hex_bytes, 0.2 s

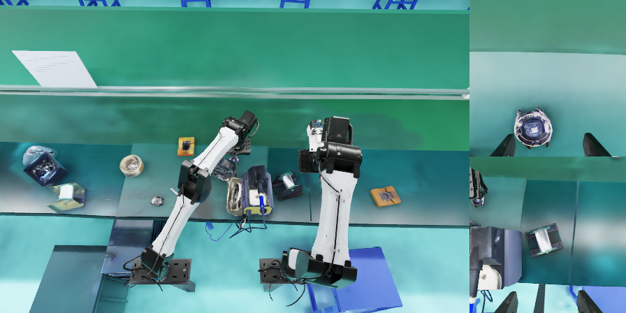R 230 669 401, -1 88 48, 100 1 1, 51. L 10 922 604, 1 97 23, 100 0 -1, 57. Camera 976, 0 85 53, 100 0 0

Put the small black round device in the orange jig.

8008008008008008007917EF7E17FC7FD7CB7DF66E
